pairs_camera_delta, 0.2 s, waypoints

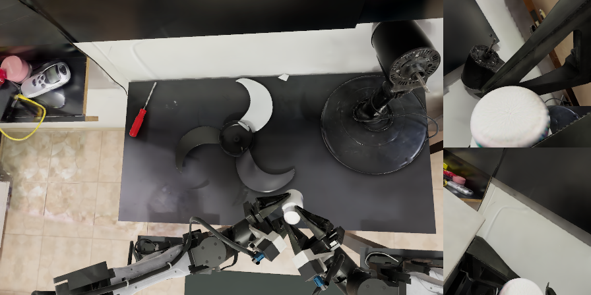R 144 141 691, -67 -73 14, 62 -65 -43, 34. L 148 124 729, 83 -53 -16, 56 79 25, 43. Camera 1081, -18 -17 -97

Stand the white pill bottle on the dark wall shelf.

R: position x=+3 y=+3 z=+10 rotation rx=-0.7 ry=+0.5 rz=+1.0 grip=+1 | L: position x=+3 y=+0 z=+13 rotation rx=-0.4 ry=-2.2 rz=-1.6 grip=-43
